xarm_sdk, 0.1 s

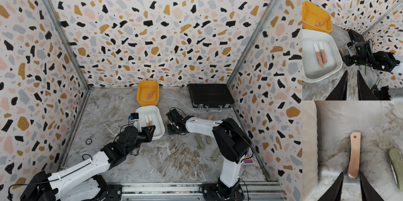R 350 -91 17, 39 7 -92, 18 -98 0, 37. L 251 52 214, 71 -63 -32, -29 -68 68, 22. Camera -126 67 871, 65 -1 -76, -1 -100 1
right.set_servo_cartesian([350.0, -90.8, 16.5, 179.9, -23.7, 10.5])
right.set_gripper_position(332)
left.set_servo_cartesian([250.9, 52.2, 214.0, 115.4, -41.3, 31.1])
left.set_gripper_position(198)

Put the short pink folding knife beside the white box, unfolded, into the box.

right.set_gripper_position(293)
left.set_servo_cartesian([250.9, 52.2, 213.9, 115.4, -41.4, 31.1])
left.set_gripper_position(199)
